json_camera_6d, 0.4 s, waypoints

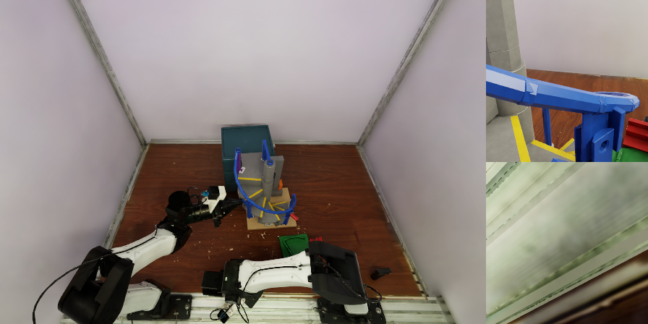R 21 420 767, 17 48 86, -73 -52 43, 38. L -14 132 737, 97 -19 16, 25 76 -60, 0. Camera 874, 0 -64 -77
{"right": {"position": [0.021, 0.420, 0.767], "rotation": [-0.657, 0.705, -0.266, -0.735, -0.521, 0.435], "gripper": 0.038}, "left": {"position": [-0.014, 0.132, 0.737], "rotation": [0.008, -0.625, -0.780, 0.254, 0.756, -0.604], "gripper": 0.000}}

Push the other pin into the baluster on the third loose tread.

{"right": {"position": [0.021, 0.420, 0.767], "rotation": [-0.657, 0.705, -0.266, -0.735, -0.521, 0.434], "gripper": 0.000}, "left": {"position": [-0.014, 0.133, 0.737], "rotation": [0.008, -0.626, -0.779, 0.254, 0.755, -0.604], "gripper": 0.000}}
